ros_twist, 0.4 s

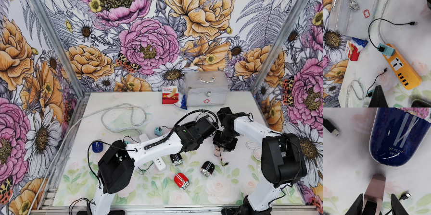R 301 -250 50, 1 3 -100, -51 -86 -3, 42. L 337 -93 168, 74 -15 -66, -66 -35 -66, 0. Camera -130 51 881, 65 -1 -76, -2 -100 0

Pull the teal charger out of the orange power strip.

right_twist: {linear: {x: 0.000, y: 0.001, z: 0.106}, angular: {x: 0.00, y: 0.00, z: 0.00}}
right_gripper: {position: 0.043}
left_twist: {linear: {x: -0.001, y: 0.001, z: 0.004}, angular: {x: -0.01, y: 0.00, z: 0.00}}
left_gripper: {position: 0.000}
